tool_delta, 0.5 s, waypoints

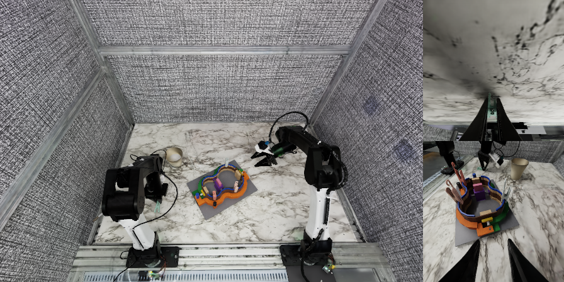R 214 774 515, -83 53 -17, -20 -1 98, 43. L -251 866 352, -1 97 -25, 100 1 -2, 13. Camera 880, 0 77 64, 100 0 0

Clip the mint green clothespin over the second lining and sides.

R501500499500500500501 L491501467499499500487
